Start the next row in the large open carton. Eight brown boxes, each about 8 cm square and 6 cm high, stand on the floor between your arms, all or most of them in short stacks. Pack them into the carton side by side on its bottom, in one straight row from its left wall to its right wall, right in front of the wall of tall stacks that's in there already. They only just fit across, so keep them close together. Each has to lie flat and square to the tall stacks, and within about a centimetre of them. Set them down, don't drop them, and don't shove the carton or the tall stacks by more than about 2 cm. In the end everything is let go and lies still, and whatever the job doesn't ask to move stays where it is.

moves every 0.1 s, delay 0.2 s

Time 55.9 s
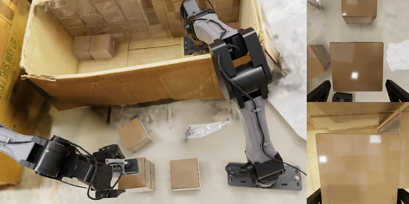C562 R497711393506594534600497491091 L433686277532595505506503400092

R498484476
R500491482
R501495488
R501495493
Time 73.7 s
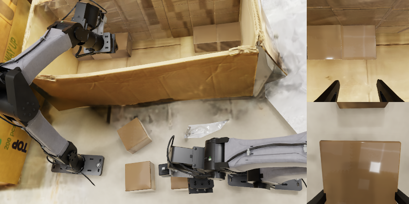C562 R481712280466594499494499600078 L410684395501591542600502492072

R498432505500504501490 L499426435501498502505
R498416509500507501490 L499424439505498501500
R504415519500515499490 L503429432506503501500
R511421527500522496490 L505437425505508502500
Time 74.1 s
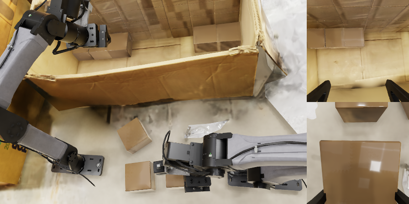C562 R478698281462592500495498600078 L413657382503588548599502490092

R514427534499529494490 L510460412499518504500
R513430537499532493490 L511478404493525506500
R511429539500534495490 L512497400489531507500
R511429540500534497490 L513506399488535508500
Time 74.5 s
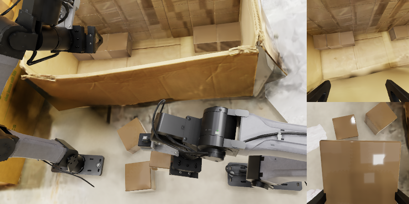C562 R476669289456590507515499599078 L419636362512582556597502476092

R511432546502537501490 L513523402486537509500
R510436552503540503490 L511540405484537511500
R508452563505544503490 L504565423484531512500
R505464572506547503490 L500579440487525511500
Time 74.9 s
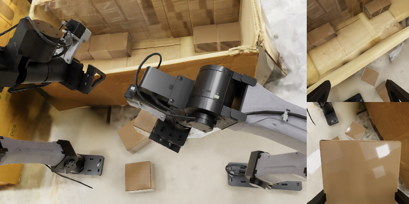C562 R474643302457587522547501588078 L427635334527586544581504442092

R504481581506549501490 L499585459491519507500
R501489586506550500490 L505582471494516501500
R500496588507550501490 L510578479496514496500
R499499589509550503490 L512577483497513495500
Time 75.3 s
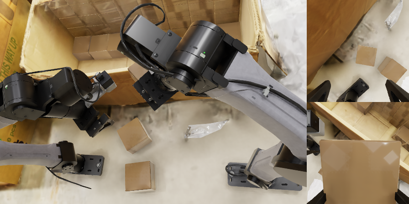C562 R473632324467584543581502559078 L426662316520594526563508422092

R501513586506546502490 L513566487498510493500
R500524584503542501490 L514557490499508493500
R500545571496532498490 L513541493499506492500
R499561558490522496490 L511530493499504492500
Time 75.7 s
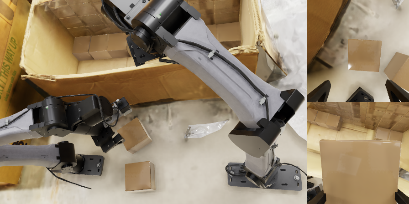C562 R472635350490584554599501517078 L425688312519596521554508416092

R501572544488513497490 L508517493499503494500
R498578538488507500490 L505509493498503496500
R494580538490503502490 L502505492498503497500
R489577544493501503490 L498506491497502499500
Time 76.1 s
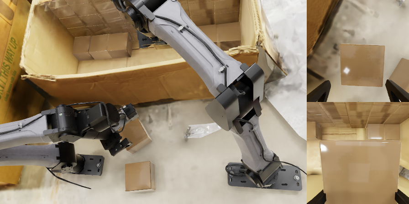C562 R474655367506590544600496494078 L428696312524594522553506415092

R488567545497500503490 L496507490497502500500
R491559543498499502490 L495507490497502500500
R493544534 L495506491497502500500
R495533528 L497502494
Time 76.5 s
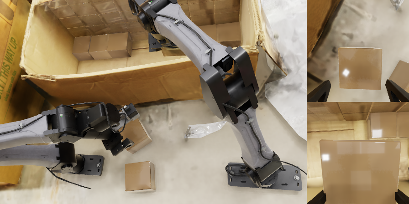C562 R474678378507594534600496491078 L429697312526594522552505415092

R496521517 L499500497
R497515511
R499513506
R500513504
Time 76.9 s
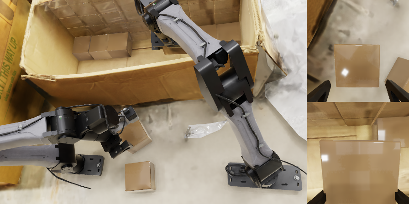C562 R472685385504594535600499491078 L428697310527594520551503414092

R501513503
R501513503
R501512503
R502508502
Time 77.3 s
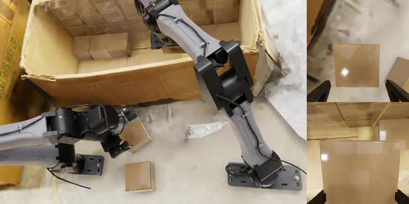C562 R472686385503593535600499492078 L428697310527594520551503414092

R502502502
R501498501
R501497501
R500498500
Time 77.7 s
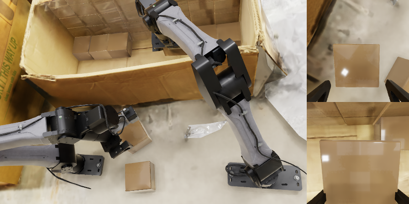C562 R472689386505594533600498492078 L428697310527594520551503414092

R500498500
R500498500
R500498500
R500498500
R500498500
R500498500
R500498500
R500498500
R500498500
R500498500
R501498500
R501498500
R501498500
R503509505 L498504500
R505519510 L497507501
R505534515 L498509501
R505544520 L502507502
R502549521 L505504502
R500552518 L508502503501500497500
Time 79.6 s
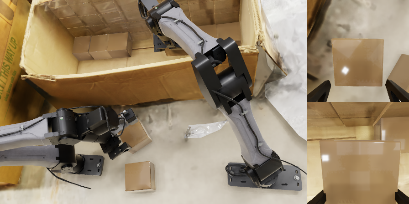C562 R473693388505594534600498492078 L426700309524595519551504414092

R500542513 L509500504501500496500
R502532511 L509499504501500496500
R502522508 L508499503501500497500
R503520505 L508498503501500497500
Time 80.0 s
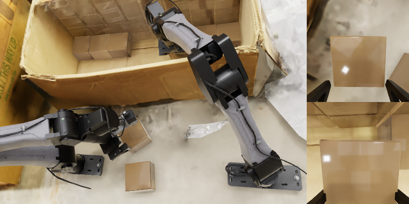C562 R474705392506594534600497491078 L425701309524595519551504414092

R502518502 L508498503501500497500
R501517500 L507498503
R501514500498499500515 L505499502
R501514500498499500515 L503500501
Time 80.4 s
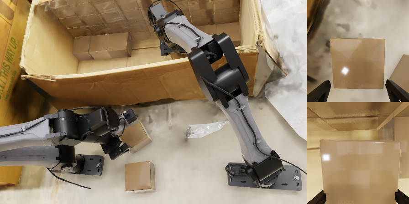C562 R475708394505593536600498491078 L426701310526595519551504414092

R502514499497499500512 L502500501
R502515498497499500500
R502514497496499500500
R501511497497499500500
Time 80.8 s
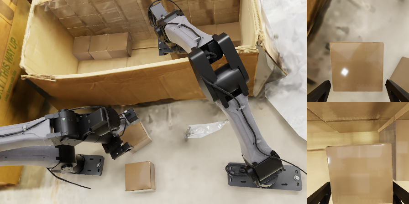C562 R475708394505593537600498492091 L428701310527594519551503414092

R499506497
R498501498
R497492496
R497484493
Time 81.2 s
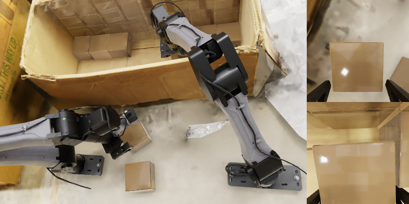C562 R476712394506594534600497492091 L428701310527594519551503414092

R498478486
R498473479
R499471476
R496466477502501502500
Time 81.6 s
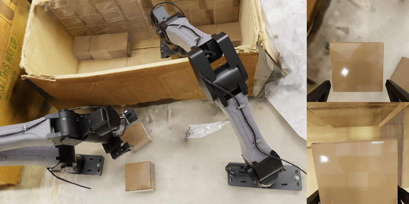C562 R476712393506594533600497493091 L428701310527594519551503414092

R495468484503501502500
R496473489503502502500
R499478493502502501500
R500480493502502501500
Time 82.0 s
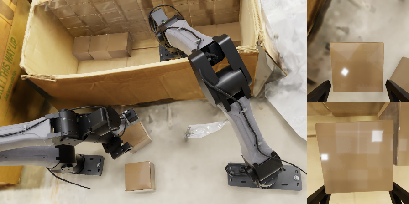C562 R475709388505594533600497494091 L428701310527594519551503414092

R500479494502502501500
R499479494502502501500
R499480496502501501500
R499486498
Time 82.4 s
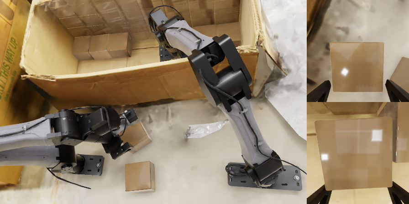C562 R476708387505594533600497493091 L428701310527594519551503414092

R501494499
hold
hold
R500500502
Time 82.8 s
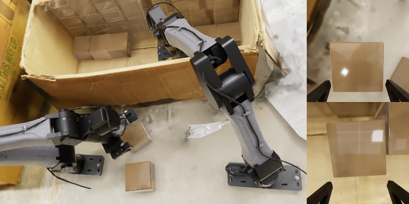C562 R475704386504594534600498492091 L428701310527594519551503414092

R500500502
R500500502
R500500503
R500500502
R500500502
R500500502
R500500502
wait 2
R499505500501500500460 L500501500
R499511499500500500460 L500503500
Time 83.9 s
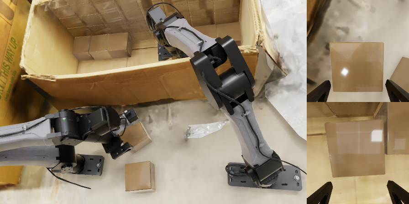C562 R475704386505594534600498492091 L428701310527594519551503414092

R498517498500500500470 L500506500
R498523497500500500490 L500508500
R498526495500500500495 L500511500
R498525496 L499513500
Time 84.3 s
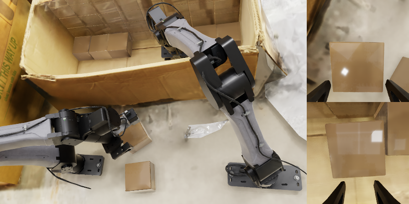C562 R475705386505594534600498492046 L428701310526595519551503414092

R499519505501501500500 L498516499
R500514514503501500500 L498517499
R501513521504501500500 L499517500
R502514527505500500500 L499517500
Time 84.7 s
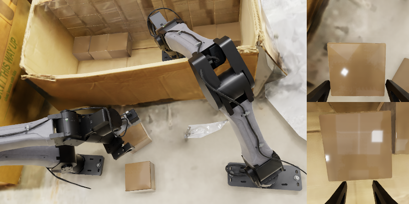C562 R475708385505594535600498493043 L428703310526594519551503414092

R502513528505500500500 L499514500
R505512528505500499500 L499512499
R505512524504500499500 L499510499
R503512519503499499500 L498509499
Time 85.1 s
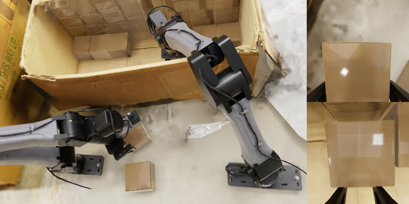C562 R474709390504592539600499492043 L428706310526595519551503414092

R502512513 L497508499
R502513510 L497508499
R502513509 L496508499
R502513508 L496508499
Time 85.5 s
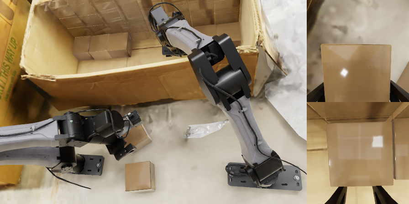C562 R475708394504591541600499492043 L428707310527594520551503414092

R502513508 L497506499
R503513508 L499502499
R502511506
R502507504
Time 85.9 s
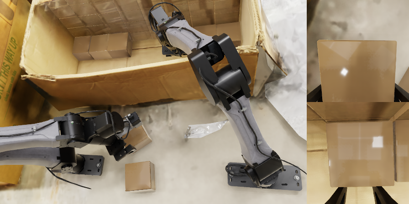C562 R475709395504591542600498493043 L427709310526595519551503414092

R500502502
hold
hold
hold
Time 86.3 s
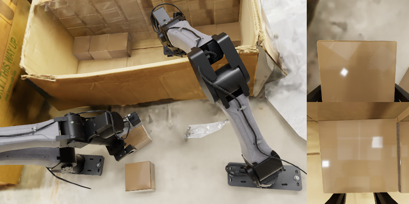C562 R475711396505591542600498493043 L427709310527594519551503414092

hold
R500485488498501500500 L500500500500500500473
R499469477495500500500 L500500500500500500473
R499445463494500500500 L500500500500500500486
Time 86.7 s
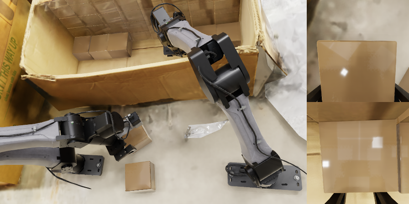C562 R475711396505591542600498493043 L427709310527594519551503414086

R499420455495501501500 L500500500500500500487
R497400449498501503540 L500500500500500500487
R498395446499501503540 L500500500500500500487
R510402445500502501530 L500478500
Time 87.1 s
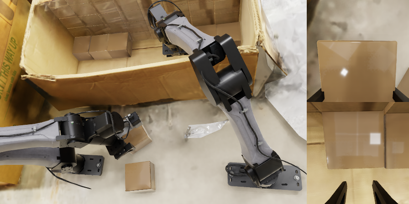C562 R476701390506592538600496493053 L427709310527594519551503414078

R522412445499502499510 L500457500
R537419448502503497506 L501428500
R545419452505503497500 L501409500501499499490
R550419457509502497500 L493406498501498500490
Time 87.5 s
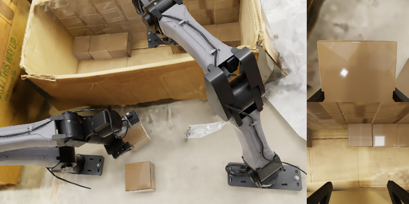C562 R475672379503590543600500494091 L428702310528594520551503414078

R552420462511502498500 L484411495500497502490
R548431466510501498500 L480415495501495502490
R546441471508500497500 L480415495502495500490
R536458475505500496500 L482416498503493499490
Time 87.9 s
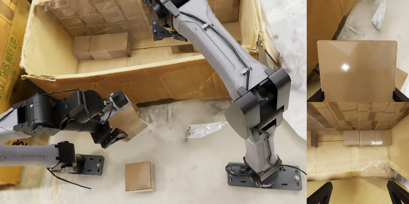C562 R486648370503585552600501492091 L433670311537590523552500415078

R528469478503499496500 L483417502504491498490
R519481480501499497500 L485425523506483497490
R514487483 L486433542508475496490
R511489484 L487458567507464500490
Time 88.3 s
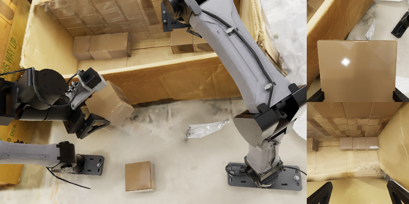C562 R494636366506581558600499492091 L432639311546585527556497417078

R510489486 L489477583505457503490
R510488486 L492494591503455505490
R510488486 L495499594502454504490
R508490488 L495512589500458504490
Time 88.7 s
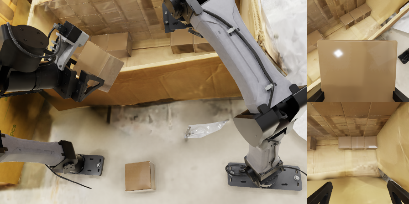C562 R495636366507581558600498492091 L433625332536581546581498441078

R505494492 L494523584498461503490
R502499497 L492546567493471504490
R499503501 L495560554491479503490
R499503502 L498571543491488502490
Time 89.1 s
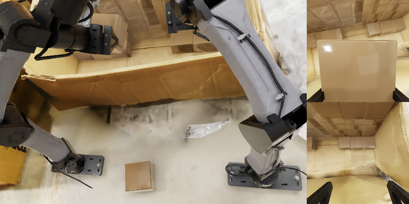C562 R498632362506580559600499492091 L434633360509586551598502478078

R498503503 L504578539490494499490
R498503503 L509579542492497497490
R498503503 L511578547494499496490
R498503503 L512566547498501496490
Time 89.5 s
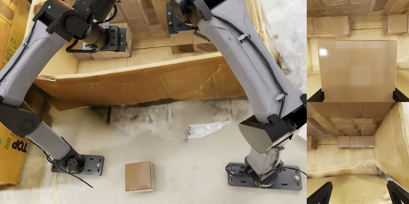C562 R498632362506581559600498492091 L431658372497592538599507492078

R498502502 L512557546500501496490
R498502502 L510540538502502497490
R498502502 L508529532503502498490
R498502502 L505517521502502499490
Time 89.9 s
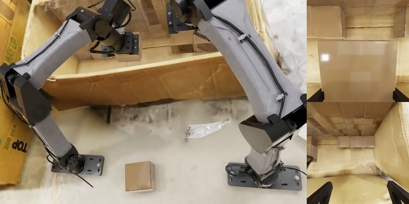C562 R498632362506581559600498492091 L433680383497595531600505493078

R499501502 L502510514
L500506509
L499505507
L498505507
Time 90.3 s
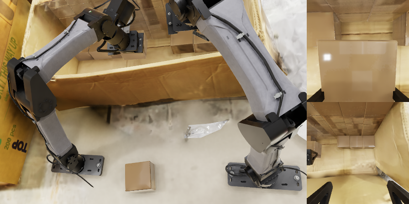C562 R498633362506581558600498492091 L435684387500595532600503492078

L498505506
L498504506
L500501504
L501498503
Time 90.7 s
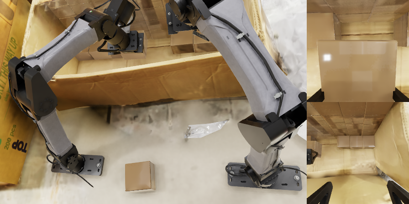C562 R498633362506581558600498492091 L435686388499595532600504492078

L501497503
L501496502
L501496502
L501497502
hold
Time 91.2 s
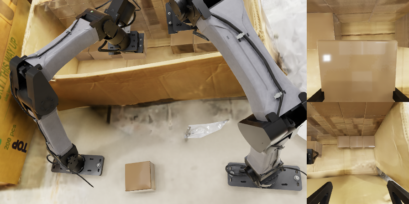C562 R498633362506581559600498492091 L435686389499595532600504491078

hold
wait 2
L497511505
L494522510
L494537515
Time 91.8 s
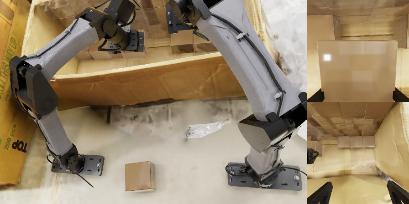C562 R498633362506581559600498492091 L435686389500595532600503491078

L495549515
L498552513
L501548511
L500536508
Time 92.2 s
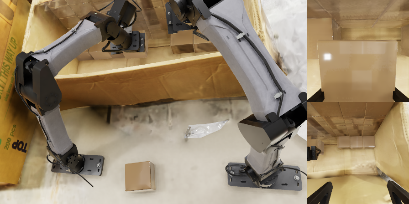C562 R498633362506581559600498492091 L434695394499594533600504492078

L497526506
L496519502
L496517499
L497516495
